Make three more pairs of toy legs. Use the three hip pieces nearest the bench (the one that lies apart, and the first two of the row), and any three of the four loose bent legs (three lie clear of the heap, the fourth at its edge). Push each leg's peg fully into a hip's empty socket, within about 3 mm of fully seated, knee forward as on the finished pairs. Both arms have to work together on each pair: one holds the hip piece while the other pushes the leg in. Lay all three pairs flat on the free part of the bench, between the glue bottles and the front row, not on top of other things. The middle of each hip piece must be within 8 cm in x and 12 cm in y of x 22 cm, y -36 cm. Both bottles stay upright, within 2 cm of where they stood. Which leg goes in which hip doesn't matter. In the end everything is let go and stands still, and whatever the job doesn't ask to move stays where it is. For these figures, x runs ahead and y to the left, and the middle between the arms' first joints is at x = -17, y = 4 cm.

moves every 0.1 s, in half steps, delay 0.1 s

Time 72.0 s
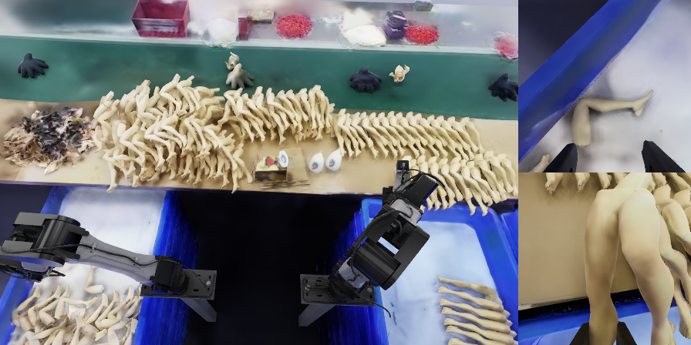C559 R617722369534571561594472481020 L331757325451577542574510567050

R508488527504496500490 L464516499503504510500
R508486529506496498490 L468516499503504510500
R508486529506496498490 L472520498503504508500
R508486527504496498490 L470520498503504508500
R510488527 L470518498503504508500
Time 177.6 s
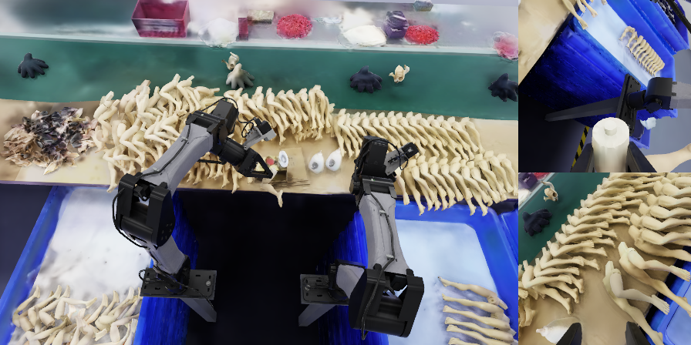C559 R595688374556558559552531421035 L512682360582554479526433431023

R554514504500508496500
R552514502502508496500
R558516495502508496500
R575518488500514496500
R556516493500508498500
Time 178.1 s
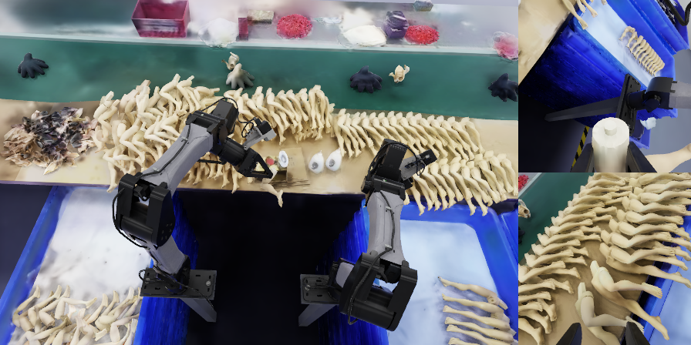C559 R610692370565558550542527413035 L512682360582554479526433431023

R552514492502508498500
R555514485502508496500
R570518476500512496500
R553516488500508498500
R549514486500506498500
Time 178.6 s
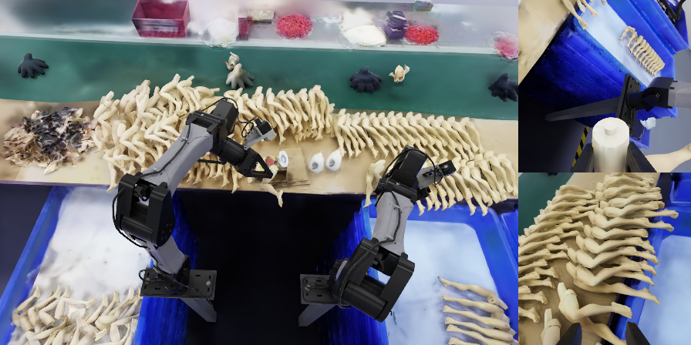C559 R623695363572558539531524408035 L512682360582554479526433431023

R553514480500508496500
R567518466500512496500
R550516478500508496500
R546516476500506496500
R550514470500508496500
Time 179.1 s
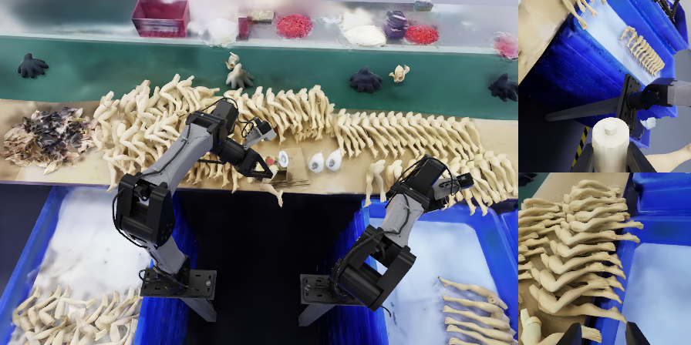C559 R634698355576558528520520404035 L512682360582554479526433431023

R561518457500512496500
R546516470500508498500
R542516471500506496500
R545516466500506496500
R554520449500512496500
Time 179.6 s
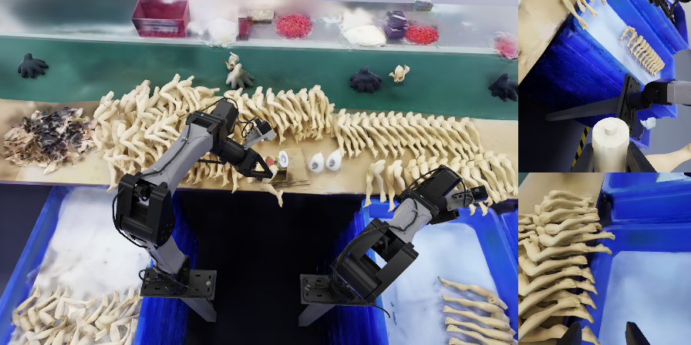C559 R643701345579558518510517402035 L512682360582554479526433431023

R541516465500508498500
R537514465500506496500
R539514459500506496500
R547518442500512496500
R537516459500506498500
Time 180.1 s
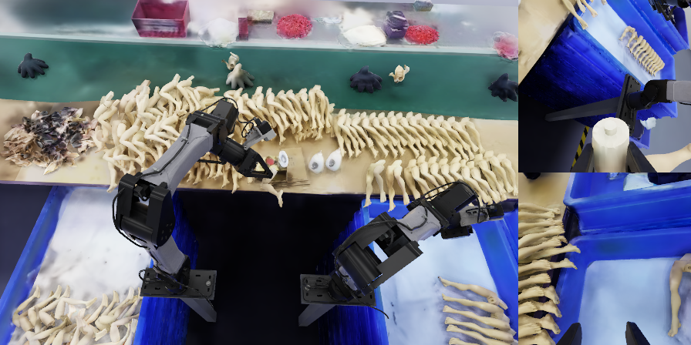C559 R651704333581558506498514401035 L512682360582554479526433431023

R533520463500504496500
R533524457500506496500
R537532441498510496500
R531522459500506496500
R526532470502502496500
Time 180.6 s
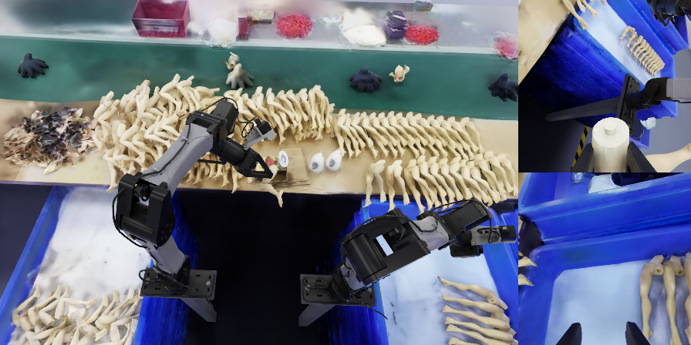C559 R657709320581559495487510401035 L512682360582554479526433431023

R524544474502502494500
R525562462502504496500
R520574474
R519572492503498492500
R517566509505494490500
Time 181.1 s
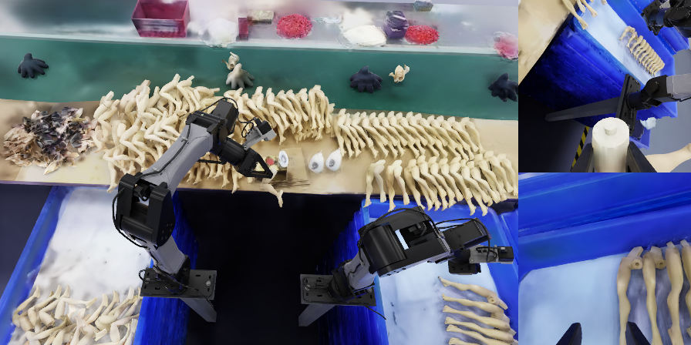C559 R659722311578561488480506402035 L512682360582554479526433431023

R519542510505494488500
R523528506505496492500
R526518500505498494500
R524524496504500498500
R522524496504500500500
